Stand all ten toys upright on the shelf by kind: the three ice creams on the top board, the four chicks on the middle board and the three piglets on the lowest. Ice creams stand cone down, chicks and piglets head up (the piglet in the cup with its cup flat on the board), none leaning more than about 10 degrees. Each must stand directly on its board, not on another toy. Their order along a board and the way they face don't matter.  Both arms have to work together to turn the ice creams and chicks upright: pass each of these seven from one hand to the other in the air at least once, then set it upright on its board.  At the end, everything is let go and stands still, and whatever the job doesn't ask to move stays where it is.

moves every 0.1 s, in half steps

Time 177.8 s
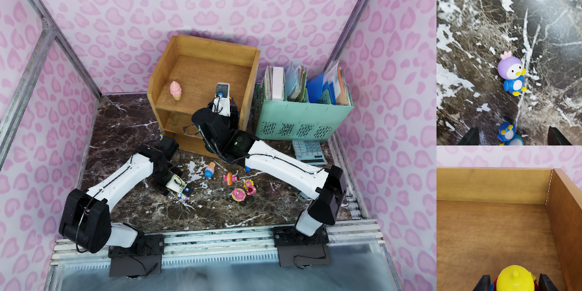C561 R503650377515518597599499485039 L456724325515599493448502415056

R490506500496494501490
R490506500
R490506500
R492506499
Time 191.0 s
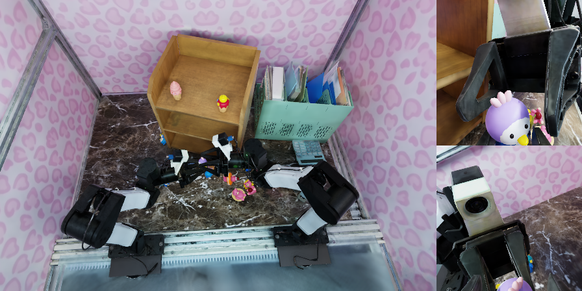C561 R483691342400507504506535594053 L486698339596502528528483405031

hold
hold
hold
R500500500500500500460
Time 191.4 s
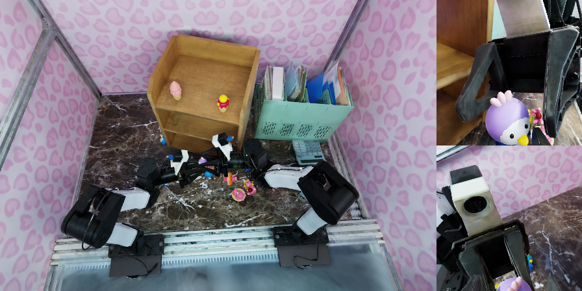C561 R483691342400507504506535594044 L486698339596502528528483405031

R500500500500500500460
R500500500500500500467
R500500500500500500472
R500500500500500500472
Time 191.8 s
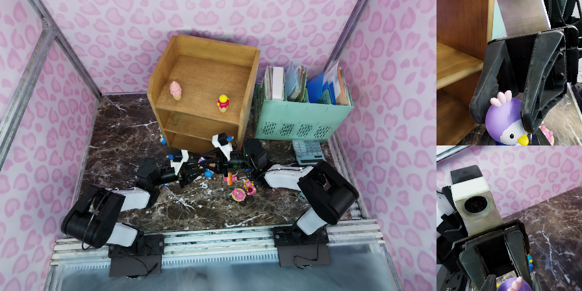C561 R483691342400507504506535594030 L486698339596503528528483405031

R500500500500500500472
L500498500502500500518
L500498500502500500518
L500498500502500500516
hold
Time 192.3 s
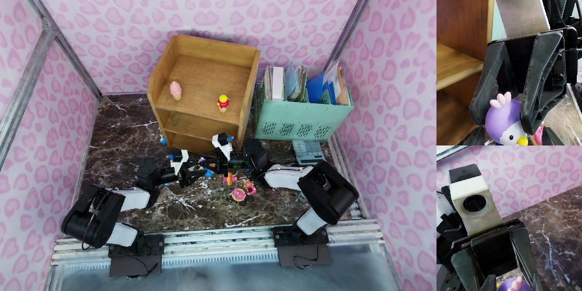C561 R483691342400507504506535594030 L486698339596502528528484405047

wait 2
L498502498
L497502494500502500500
L492506489498504500500
L489512484494506503500
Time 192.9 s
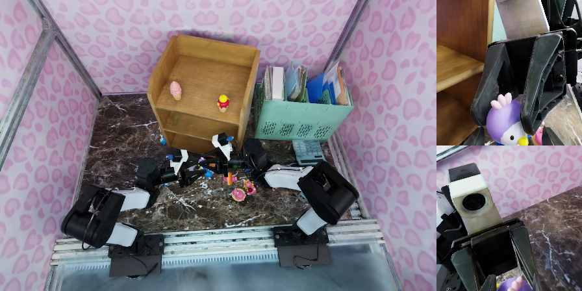C561 R483691342400507504506535594030 L486697339596502528528484405047

L477512476496508503500
L467514465496512503500
L446510457494510503500
L435508453494510501500
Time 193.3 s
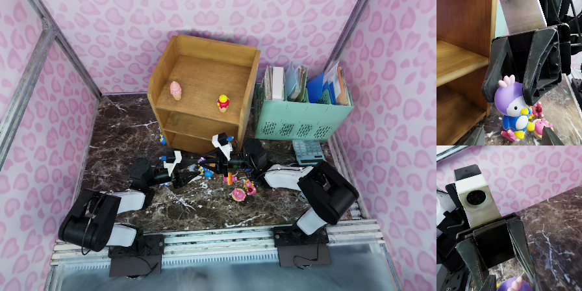C561 R483691342400507504506535594030 L479697338596502528528485405047

L441502464496506501500
L455502477494502499500
L478508481492504499500
L490510479490504500500
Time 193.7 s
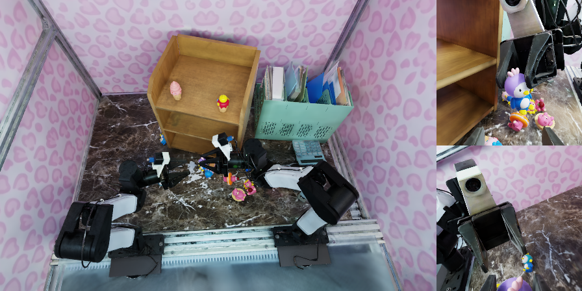C561 R483691342400507504506535594030 L472696337595501530530487405047

L498514478490506500500
L500512480490504500500
L499514484490504500500
L499512484490504500500
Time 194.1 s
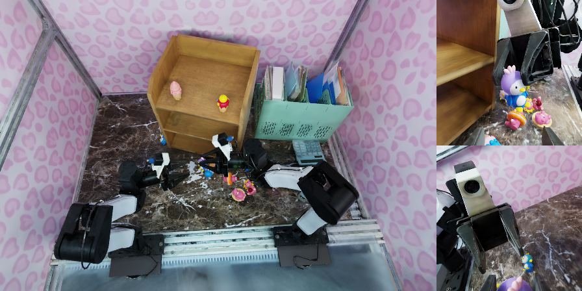C561 R483691342400507504506535594030 L472696336596501529529486405047

L500510488492504499500
L501506492
L501504496
hold
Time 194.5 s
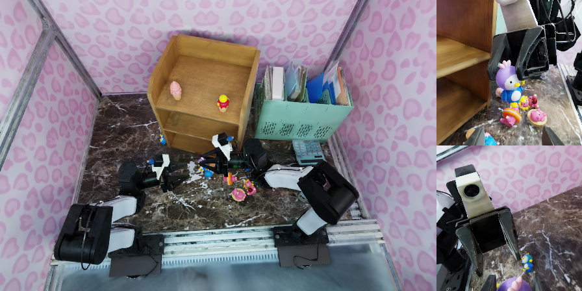C561 R483691342400507504506535594030 L472697334596502527527484405047

hold
hold
R503504518508524497490 L493504497484498503500
R508508533513546492490 L487510496470496503500
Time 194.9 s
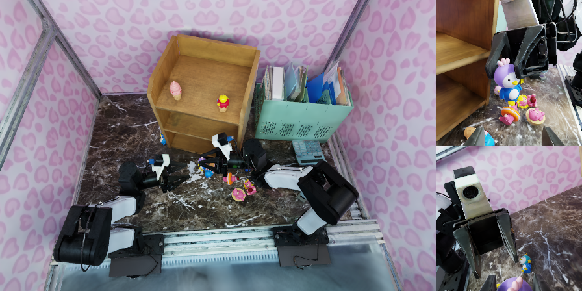C561 R482691343401507508510534593030 L471698334596503528528480406047

R519502549520574488490 L478504488456494504500
R535494559526592485490 L475502482448494503500
R538482566528602485490 L472492477441492502500
R539478572528606485490 L471488473439490501500
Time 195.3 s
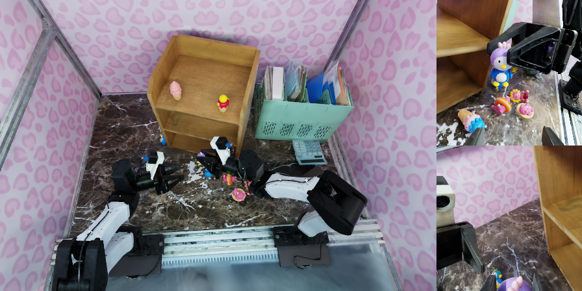C561 R481688346411508544545522587030 L466695332594510532533461414047

R547484569525608481490 L468484469435488497500
R552482566525610479490 L465484465430486494500
R555474561522612478490 L463476462425482491500
R558478555520614476490 L462470458425480487500
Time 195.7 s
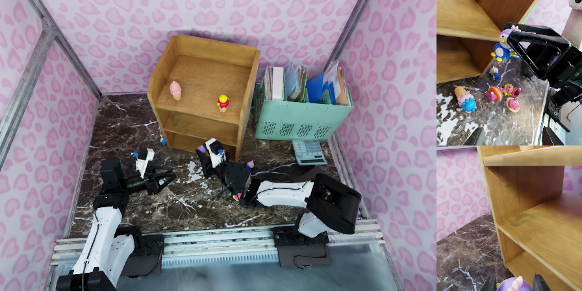C561 R482684351440505580580509559030 L459690330590519539541437434047

R559484546514616473490 L462462460426476483500
R557486537511616472490 L461460462427474476500
R557488545508610474490 L467466473442478480500
R556492551504604477490 L475470482459482485500
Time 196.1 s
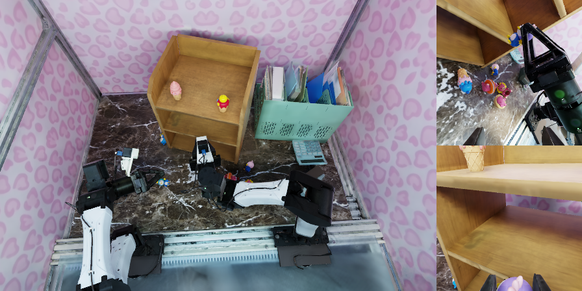C561 R483679357487501599599500513030 L451684328584525548545418464047

R538500564502572487490 L492484489478494492500
R514502571501540496490 L501492494496500499500
R517514582502518500490 L504492497
R516522591502506502490 L504492499504504501500
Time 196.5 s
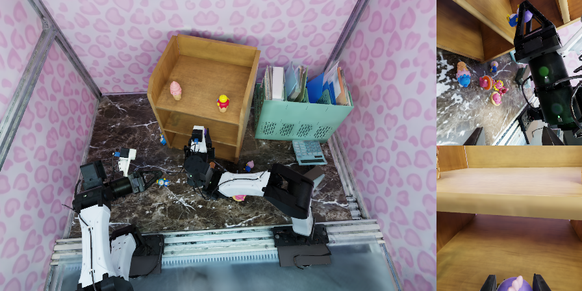C561 R485680368509500600600499491030 L450684327584526548543414471047

R516534580502502500490 L502492500504502501500
R512538567500500498490 L502492500504502501500
R504542536499498496490 L502492500
R502540514497498494490 L502492500
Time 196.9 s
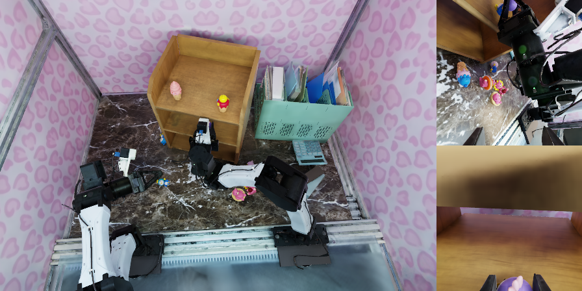C561 R488686377513500599599499487030 L450684327584526548543414471047

R501532504 L502492500
R502530500499500496490 L502492500
R502524500 L502492500
R502520500497500494490 L502492500
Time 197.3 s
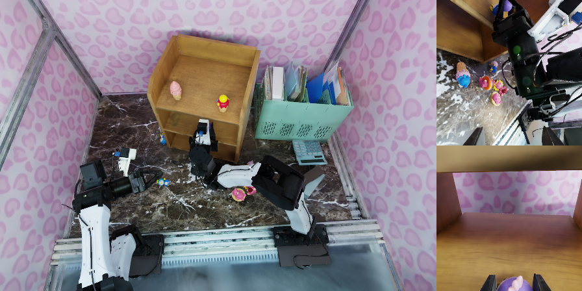C561 R487687378513500599599500487030 L450683327584526548543415470047

R504516499497498492490 L500494500
R504514499497498492490
R504514499497498492490
R504514499497500492490
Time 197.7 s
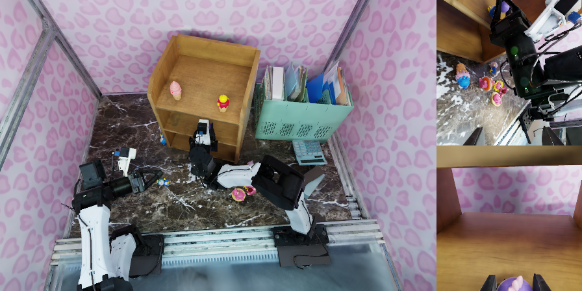C561 R487687378513500599599500487030 L451683327584526548544416469047

R504514499497500492490
R504514499497500492490
R504512499497500492490
R502508500
